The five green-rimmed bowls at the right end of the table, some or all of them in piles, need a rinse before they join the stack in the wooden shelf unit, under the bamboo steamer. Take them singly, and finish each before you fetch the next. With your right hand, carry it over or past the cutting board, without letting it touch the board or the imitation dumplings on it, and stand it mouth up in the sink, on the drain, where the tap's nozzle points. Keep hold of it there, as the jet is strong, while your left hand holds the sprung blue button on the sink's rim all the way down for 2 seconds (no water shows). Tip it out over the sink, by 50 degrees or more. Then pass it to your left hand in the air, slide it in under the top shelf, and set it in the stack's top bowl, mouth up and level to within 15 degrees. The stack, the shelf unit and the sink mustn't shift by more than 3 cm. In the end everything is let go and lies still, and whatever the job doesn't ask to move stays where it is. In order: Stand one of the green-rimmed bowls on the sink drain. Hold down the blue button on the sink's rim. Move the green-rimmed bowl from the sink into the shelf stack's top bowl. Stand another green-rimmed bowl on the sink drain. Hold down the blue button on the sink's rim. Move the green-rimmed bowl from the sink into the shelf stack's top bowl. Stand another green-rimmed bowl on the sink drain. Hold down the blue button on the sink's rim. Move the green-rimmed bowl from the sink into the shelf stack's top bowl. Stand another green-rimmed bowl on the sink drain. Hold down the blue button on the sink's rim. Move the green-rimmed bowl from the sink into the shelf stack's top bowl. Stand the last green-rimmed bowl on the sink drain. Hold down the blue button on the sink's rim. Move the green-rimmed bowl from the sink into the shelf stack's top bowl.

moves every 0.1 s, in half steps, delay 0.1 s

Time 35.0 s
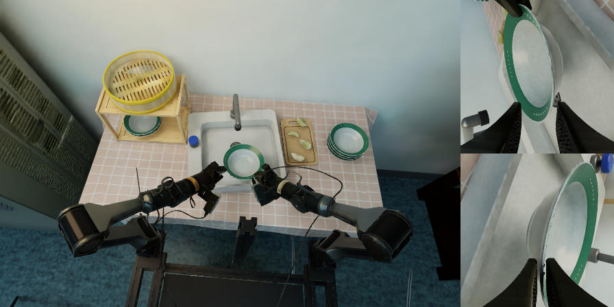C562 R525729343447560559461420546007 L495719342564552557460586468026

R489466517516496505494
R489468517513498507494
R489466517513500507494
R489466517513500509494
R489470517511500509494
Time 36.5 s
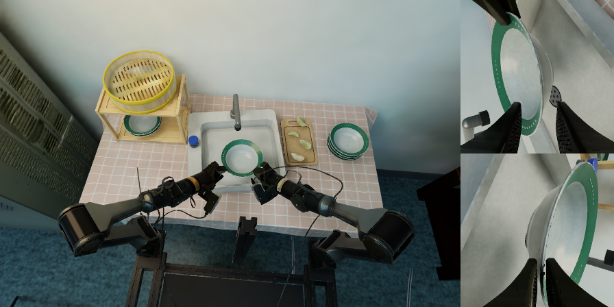C562 R523725345445555562462417540007 L496719344564551558460586469026

L518520525
L520518521
L518518519
L511514513
L505512508
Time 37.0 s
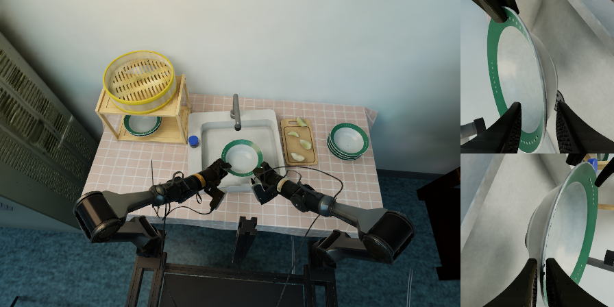C562 R523725345445555562462417540007 L500722347564551558460586469026

L500510504
L498508502
L498508502500498502474
L498508500500498502474
L498506500500498502487
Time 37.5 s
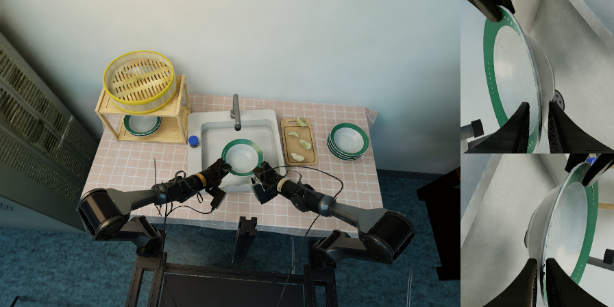C562 R523724346445555563462416540007 L500723348563551558460586469008

R498504496 L498502500500500500493
R498504496 L500502500500500500493
R500504498 L500504500500500500493
R500502496
R500504496
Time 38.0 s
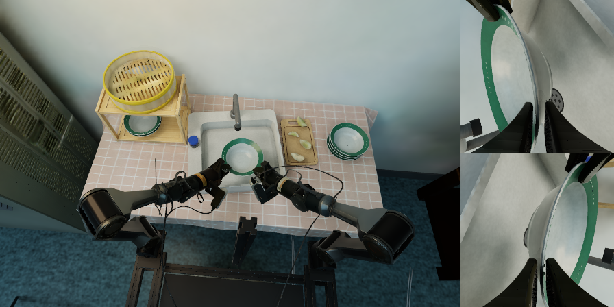C562 R524724346445555563462416540007 L500724348563551559460586468008

R500502496
R498502496
R498502496
R500502496
hold
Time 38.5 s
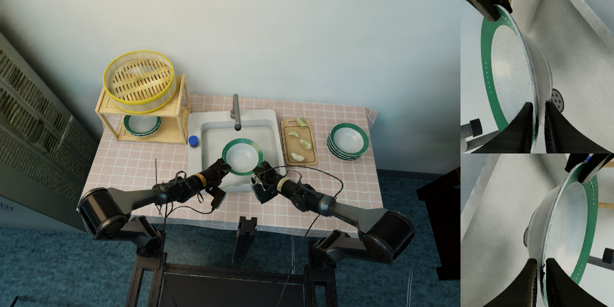C562 R524724346445555563462416540007 L500724348563550559460586469008

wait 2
R500502498500500500514
R500502498500500500510
R500502500500500500507
R506500504 L500496500
R517490493 L500494500
